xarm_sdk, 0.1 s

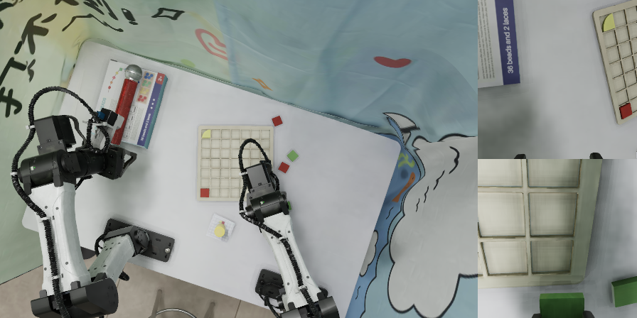R 216 -84 42, -1 -9 -100, 35 -93 8, 24. L 229 292 172, 31 -33 -89, 0 -94 35, 39. Camera 272 18 1034, 4 1 -100, 31 -95 0
right.set_servo_cartesian([216.1, -83.8, 42.1, 175.2, 2.7, 20.4])
right.set_gripper_position(215)
left.set_servo_cartesian([229.4, 292.3, 172.2, 158.9, -16.8, 6.2])
left.set_gripper_position(352)

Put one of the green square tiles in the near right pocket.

right.set_servo_cartesian([234.0, -77.4, 46.9, 172.8, -0.8, 18.3])
right.set_gripper_position(170)
left.set_servo_cartesian([229.4, 292.1, 172.2, 158.8, -16.8, 6.2])
left.set_gripper_position(356)
